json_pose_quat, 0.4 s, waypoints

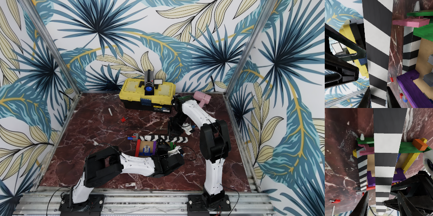R 314 -119 116, -26 36 -90, -97 -12 23, 40. L 287 -68 100, 96 10 -25, -27 18 -95, 21. Camera -109 -63 898, 62 -1 -79, 0 -100 2
{"right": {"position": [0.314, -0.119, 0.116], "rotation": [0.047, -0.714, 0.662, 0.223], "gripper": 0.040}, "left": {"position": [0.287, -0.068, 0.100], "rotation": [0.494, -0.530, 0.588, -0.359], "gripper": 0.021}}

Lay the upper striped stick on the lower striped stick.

{"right": {"position": [0.323, -0.137, 0.151], "rotation": [0.043, -0.710, 0.667, 0.224]}, "left": {"position": [0.287, -0.068, 0.104], "rotation": [0.497, -0.535, 0.579, -0.362], "gripper": 0.010}}
